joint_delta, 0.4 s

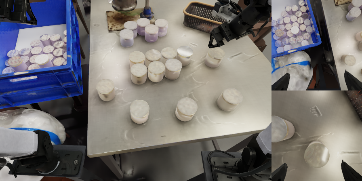R joints -2 109 91 -52 -9 -29, 439 -282 120, 34 16 -93, 48 -87 3, 91. L joints 12 76 100 -84 6 12, 276 343 313, 51 1 -86, -1 -100 -2, 92. Camera -95 9 565, 55 5 -83, 5 -100 -3

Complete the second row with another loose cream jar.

R491522473514508523501
